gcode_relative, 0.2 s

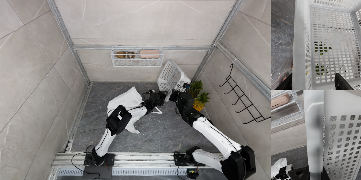R 384 -216 299, 98 1 -22, -6 -95 -31, 16. L 430 -183 180, 64 -73 -22, 20 -12 97, 61. Camera -120 68 897, 65 0 -76, 0 -100 1

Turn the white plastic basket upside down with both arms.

T1 G91 G1 X0.3 Y0.3 Z0.2 A0.1 B0.1 C-0.1 S0.0
T2 G91 G1 X0.2 Y0.1 Z0.4 A0.0 B0.0 C0.0 S61.9
